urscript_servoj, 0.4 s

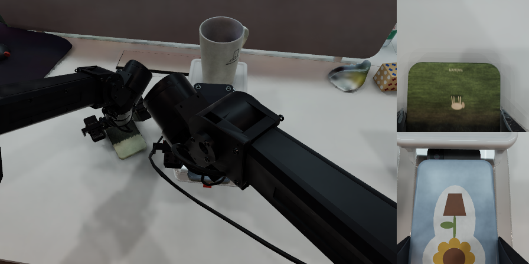R joints 48 105 98 -59 25 40, 343 -34 176, 54 0 -84, 3 -100 2, 74. L joints -19 128 100 -44 -25 -54, 494 220 13, 35 32 -88, 65 -76 -2, 74. Camera 74 -48 601, 58 8 -81, 14 -99 0
servoj([0.8462, 1.8330, 1.7042, -1.0233, 0.4329, 0.7004]) # right
rq_move(39) # right
servoj([-0.3234, 2.2396, 1.7467, -0.7703, -0.4443, -0.9472]) # left
rq_move(39) # left

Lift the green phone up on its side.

servoj([0.8225, 1.8660, 1.6800, -0.9391, 0.4291, 0.6779]) # right
rq_move(96) # right
servoj([-0.3347, 2.2049, 1.7765, -0.8461, -0.4337, -0.9561]) # left
rq_move(97) # left
